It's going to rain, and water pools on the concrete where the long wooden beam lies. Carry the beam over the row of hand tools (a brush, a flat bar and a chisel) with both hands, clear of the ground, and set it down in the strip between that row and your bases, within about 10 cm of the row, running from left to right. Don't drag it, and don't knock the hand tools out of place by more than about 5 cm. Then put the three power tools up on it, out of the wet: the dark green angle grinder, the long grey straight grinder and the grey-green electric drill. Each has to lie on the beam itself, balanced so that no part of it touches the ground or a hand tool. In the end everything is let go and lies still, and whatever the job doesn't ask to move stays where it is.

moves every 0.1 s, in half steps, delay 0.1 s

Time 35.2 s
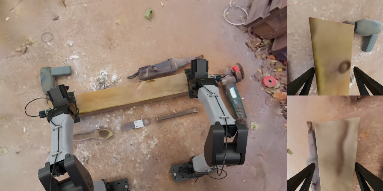C571 R566713339517588545518542411092 L416714308469590532481461590093

R483460547517498505500 L496454557524504505500
R481454551519498505500 L496446559526504505500
R481450553519498505500 L495442561526504505500
R480448555519498505500 L495440563526504505500
R480448557519498507500 L494438565526504503500
R477448558519498507500 L494440567526504503500
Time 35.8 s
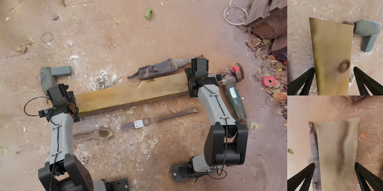C571 R566712339517588545518542411093 L415714308469590532480461590093

R477452558519498507500 L496442567526506503500
R477456558518498509500 L497446568526506503500
R475460557516498509500 L497450568524506503500
R475462559516498509500 L499452570525506501500
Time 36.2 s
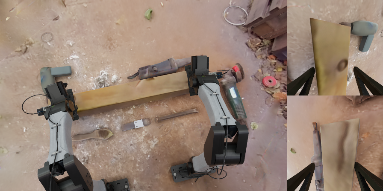C571 R565709341517587546518543412093 L415711310470590532480461590093

R478466556516498509500 L500454566524506503500
R477470552516498509500 L501458563524506503500
R478474548516498509500 L502464561524506503500
R479478546514498508500 L502466559524506503500
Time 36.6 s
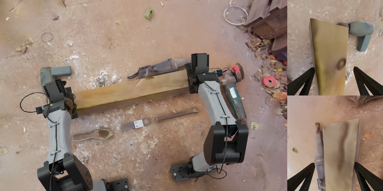C571 R565707343517587547518544412093 L415709311470589533480460590093

R479478546514498508500 L503466557524506503500
R479478546514498508500 L503468557522506502500
R479478546514498508500 L503468557522506502500
R479478546514498508500 L503468557524506503500
R479480546514500508500 L502466559524506503500
R481482546512500510500 L502464561524506503500
R480486548512500510500 L501464563524504503500
R480488548512500510500 L500464565524504503500
R478488550512500510500 L500466566524504503500
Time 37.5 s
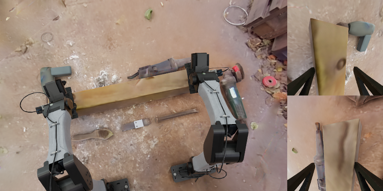C571 R565707343517587546518543412093 L415709312470589533480460589093

R480490550512500510500 L499468568522506502500
R478492550512500508500 L499468568522506502500
R479492552512500508500 L499470570524506503500
R479494552510502507500 L499472570524506503500
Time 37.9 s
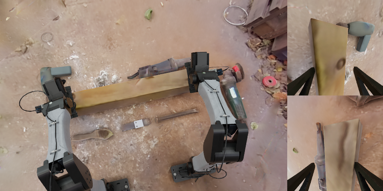C571 R565706344517587546518544412093 L414709312470590532479461590093

R479494552512502508500 L498476572524504503500
R480496550512502508500 L498478572524504503500
R480502548510502507500 L499484568522506502500
R479504544508502508500 L499490568520506502500
